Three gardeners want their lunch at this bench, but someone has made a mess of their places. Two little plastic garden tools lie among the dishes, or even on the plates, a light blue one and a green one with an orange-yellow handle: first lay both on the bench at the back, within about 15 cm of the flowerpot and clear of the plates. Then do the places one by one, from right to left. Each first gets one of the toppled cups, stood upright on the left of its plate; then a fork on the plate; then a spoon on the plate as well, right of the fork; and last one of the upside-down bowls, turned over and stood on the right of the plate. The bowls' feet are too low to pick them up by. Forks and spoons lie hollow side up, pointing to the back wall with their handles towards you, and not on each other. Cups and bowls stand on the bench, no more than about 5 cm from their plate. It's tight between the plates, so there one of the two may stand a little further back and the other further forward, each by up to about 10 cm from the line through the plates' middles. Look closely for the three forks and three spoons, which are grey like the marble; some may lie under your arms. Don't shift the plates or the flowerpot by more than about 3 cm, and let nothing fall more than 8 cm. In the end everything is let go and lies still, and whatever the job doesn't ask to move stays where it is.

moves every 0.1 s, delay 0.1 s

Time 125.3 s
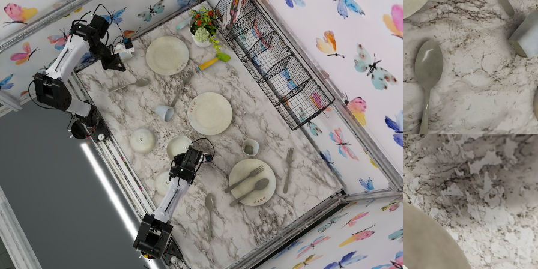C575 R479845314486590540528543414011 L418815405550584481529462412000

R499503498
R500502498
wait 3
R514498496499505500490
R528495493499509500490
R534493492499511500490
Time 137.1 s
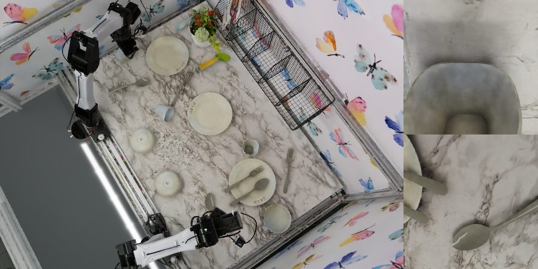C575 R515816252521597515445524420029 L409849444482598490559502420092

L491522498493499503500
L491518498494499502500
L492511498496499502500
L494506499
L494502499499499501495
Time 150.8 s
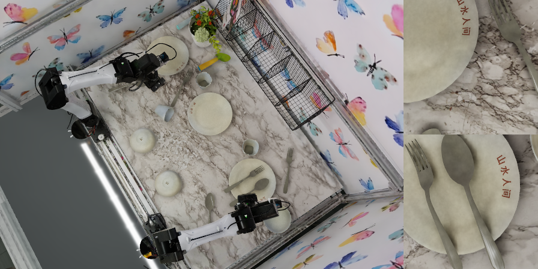C575 R547821271519593533524528407029 L448825404533588534563507423089

R528497514502481489500 L451478501491495506500
R528498514503481489500 L451477501491496505500
R527498514503481489500 L451478500491496505500
R528498514503481489500 L452477499491496504500
R529498514503482489500 L453478497491497503500
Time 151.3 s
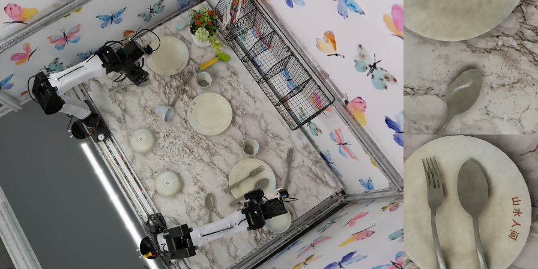C575 R555823276519591538546526415029 L429821406520595524569504428089

R528499513503482489500 L453478496491497502500
R531501515503480488500 L467481496495499500500
R533503516503477486500 L483484495
R536505518503476485500 L495487496501502497500
R535506518503475484500 L499487498502501497500
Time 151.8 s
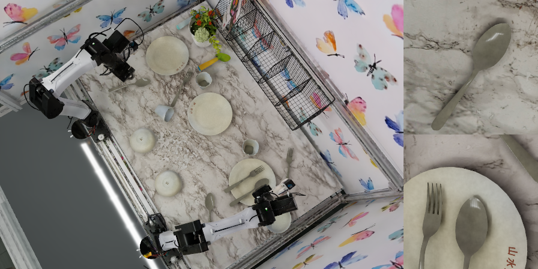C575 R565827282519588543567521429029 L417819406514598514572500430089

R535505518503474484500 L500487501503500496500
R535505518504474483500 L500486502503500496500
R534506518504474483500 L500487502503500496500
R531507517504475483500 L501491502502500497500
R522503513503481487500 L499497501
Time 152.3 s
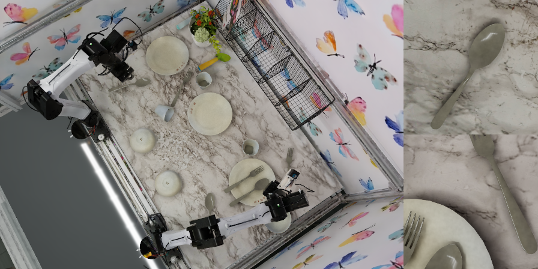C575 R577832288519584550587508452029 L417815405518597516570499429089

R520503511503483487500
R519501510503484488500
R521502511504484488500
R517502508503488491500
R513503507503490493500
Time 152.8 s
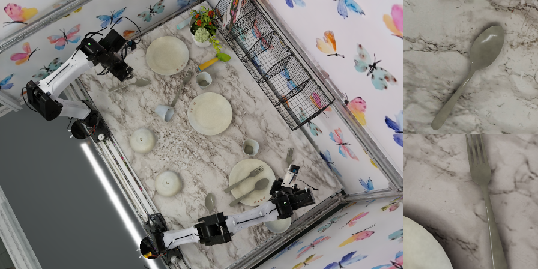C575 R583835292520582554595497469029 L417815405518597516571498429089

R511501506503491493500
R512500506504491493500
R511501505503491493500
R512502505503492494500
R512502505503492494500
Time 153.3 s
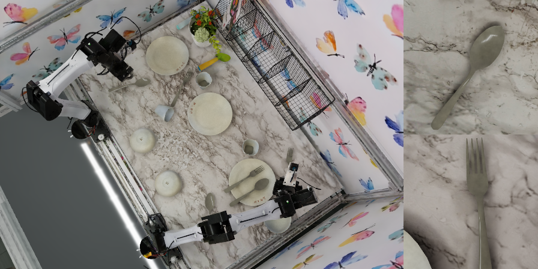C575 R585837294520580556597491478029 L417815405518597516571498429089

R510501504503493495500
R507500503503495497500
R504499501503496498500
R503498501503497499500
R503499500503498499500
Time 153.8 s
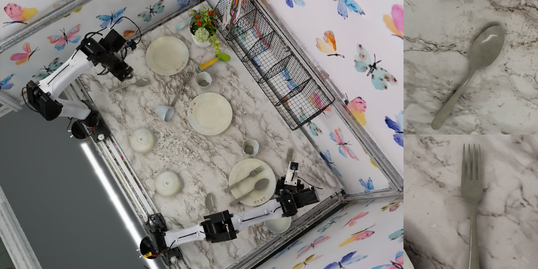C575 R587838295521579558598487483029 L417815405518597516571498429089

R503499500503499500500
R502500499
hold
hold
hold
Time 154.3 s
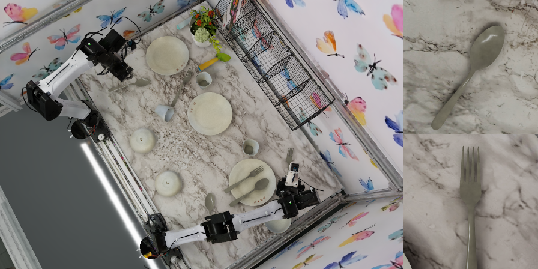C575 R588838294520578560598488483029 L417815405518597516571498429089

hold
hold
hold
R504513507
R507526513
R509533514
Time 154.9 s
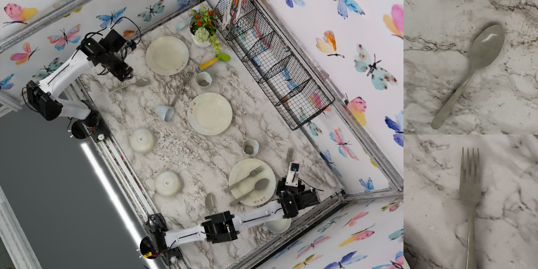C575 R589840295520577560598487483029 L417815405518597516571498429089

R508538518
R508536521
R508522517
R508517515
R508514513500502497500
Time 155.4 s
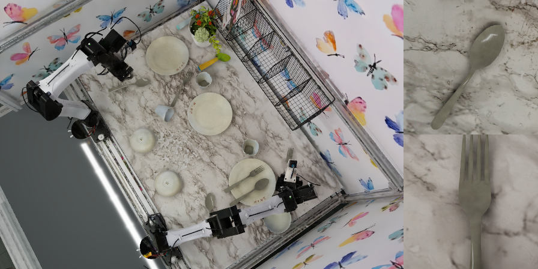C575 R590855301517578560598490484029 L417815405518597516571498429089

R509512511500502497500
R506514510
R504511508
R503506506
R503502504498502499492
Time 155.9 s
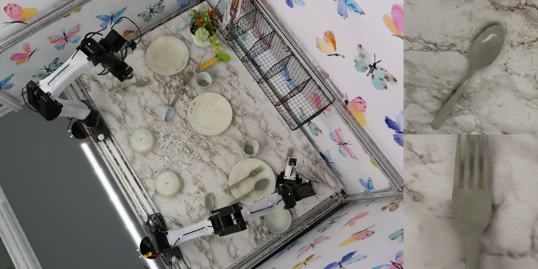C575 R592859304519577561598488484029 L417815405518597516571498429089

R502502503498502499492
R501503502498502500484
R500504501498502500486
R500504501498502500488
R500503501498501500492
